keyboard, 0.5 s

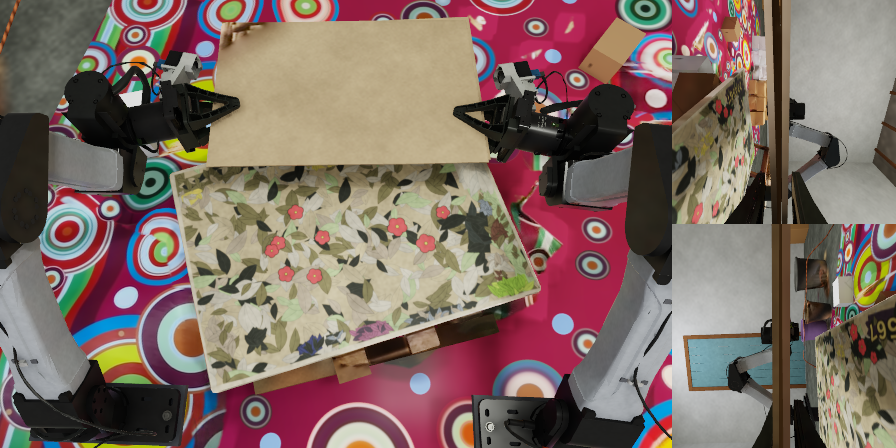R 174 617 376, -96 0 27, 0 100 -3, 11. L -164 614 391, 98 0 21, 0 -100 2, 21. Camera 938, -1 95 32, 100 2 0

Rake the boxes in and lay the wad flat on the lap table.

R> w1 x11 L> d1 r3 z28
